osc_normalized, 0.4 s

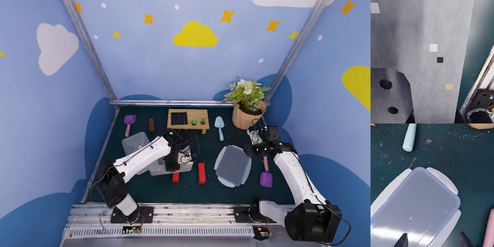R 287 -302 163, 49 8 -87, 17 -99 1, 48. L 186 113 153, -3 5 -100, -99 -15 2, 28. Camera -121 65 880, 63 -2 -78, -1 -100 2

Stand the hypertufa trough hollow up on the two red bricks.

[0.000, 0.000, 0.000, 0.000, 0.000, 0.000, -0.02, -0.121, -0.282, -0.099, 0.007, 0.002, -0.154, 1.00]
